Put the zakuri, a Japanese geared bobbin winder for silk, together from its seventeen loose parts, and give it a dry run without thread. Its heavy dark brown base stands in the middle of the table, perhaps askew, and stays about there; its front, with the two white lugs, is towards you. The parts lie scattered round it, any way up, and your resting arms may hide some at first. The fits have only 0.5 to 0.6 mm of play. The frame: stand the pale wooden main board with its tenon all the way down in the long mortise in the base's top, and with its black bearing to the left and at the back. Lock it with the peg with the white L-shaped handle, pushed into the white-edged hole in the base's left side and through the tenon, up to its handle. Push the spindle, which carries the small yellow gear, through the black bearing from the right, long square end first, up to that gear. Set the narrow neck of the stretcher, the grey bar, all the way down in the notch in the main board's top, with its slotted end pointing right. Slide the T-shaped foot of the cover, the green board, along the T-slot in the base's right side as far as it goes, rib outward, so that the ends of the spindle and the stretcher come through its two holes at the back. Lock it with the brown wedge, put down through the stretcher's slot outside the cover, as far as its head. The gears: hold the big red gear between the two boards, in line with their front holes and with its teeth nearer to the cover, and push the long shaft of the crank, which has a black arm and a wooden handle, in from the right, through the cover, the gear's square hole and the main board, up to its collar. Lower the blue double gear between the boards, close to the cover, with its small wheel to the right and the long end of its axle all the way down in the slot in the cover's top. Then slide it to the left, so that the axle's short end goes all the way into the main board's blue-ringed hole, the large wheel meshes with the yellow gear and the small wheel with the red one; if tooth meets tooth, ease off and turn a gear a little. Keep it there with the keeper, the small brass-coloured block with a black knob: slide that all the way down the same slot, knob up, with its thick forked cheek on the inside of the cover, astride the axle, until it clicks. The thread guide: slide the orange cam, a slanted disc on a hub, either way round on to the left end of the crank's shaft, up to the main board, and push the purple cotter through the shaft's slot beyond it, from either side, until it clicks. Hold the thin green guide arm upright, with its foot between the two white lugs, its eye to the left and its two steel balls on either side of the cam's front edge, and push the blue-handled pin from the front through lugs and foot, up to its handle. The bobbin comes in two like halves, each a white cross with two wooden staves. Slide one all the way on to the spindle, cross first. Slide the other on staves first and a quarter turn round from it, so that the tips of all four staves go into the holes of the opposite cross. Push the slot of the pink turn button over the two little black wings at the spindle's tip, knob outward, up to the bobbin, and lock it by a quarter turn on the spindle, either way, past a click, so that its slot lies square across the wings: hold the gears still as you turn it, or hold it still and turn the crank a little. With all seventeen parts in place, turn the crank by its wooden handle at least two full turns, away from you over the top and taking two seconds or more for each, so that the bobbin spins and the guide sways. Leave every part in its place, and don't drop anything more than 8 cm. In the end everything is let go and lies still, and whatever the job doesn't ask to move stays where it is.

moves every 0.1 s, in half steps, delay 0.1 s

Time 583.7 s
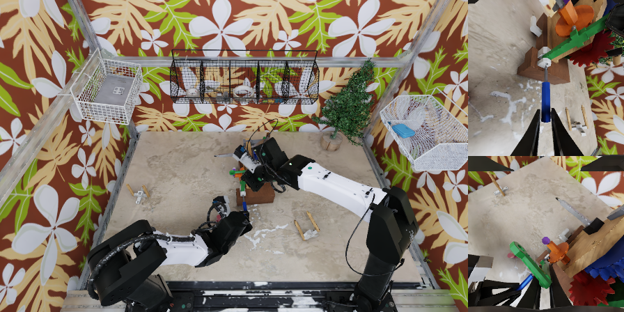C550 R508675373451576542563498577010 L511699352544550575571430505013

hold
hold
hold
hold
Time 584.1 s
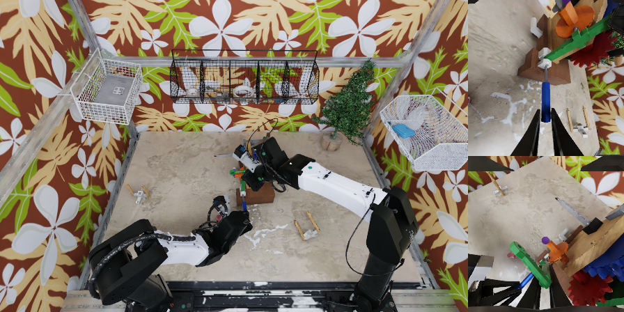C550 R508675373452577542564498577010 L511699352542550575573431505013

hold
hold
L501500502
L503498503
L503498503
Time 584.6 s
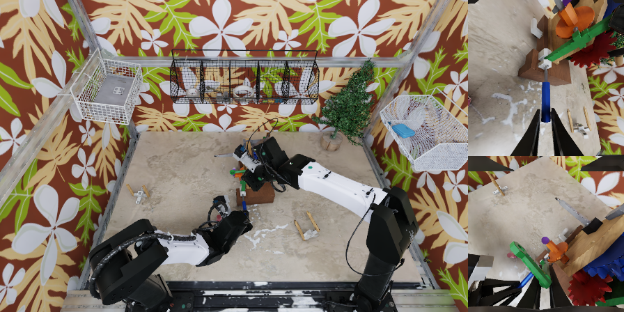C550 R508675373452577542564498577010 L511699352542550576573432505013

hold
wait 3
L502502499
L502504499
L502504499
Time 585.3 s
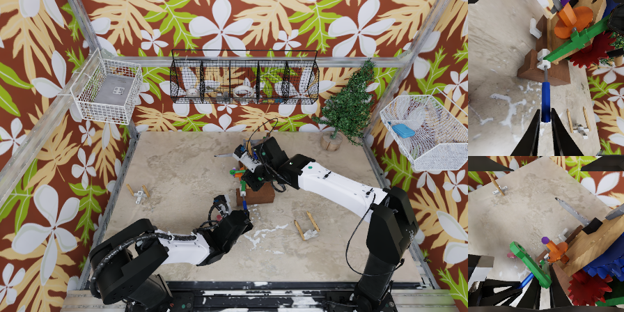C550 R508675373452577542564498577010 L512699353542550576573432505013

hold
hold
hold
hold
L503496500
L503494500
L503496500
L503496500
L503494500
L501494502
L501496502
L501496502
L503496500
L503496500
L501496502
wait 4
L500496503
L501498504
L501498504
L499498506
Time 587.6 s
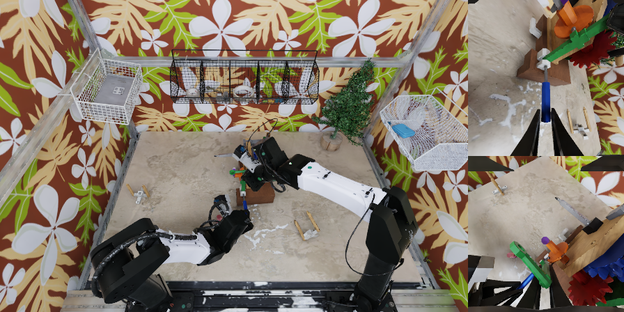C550 R508675373452577542564497577010 L512699353542550576573432505013

L499500506
L499500506
L501500504
L501500504
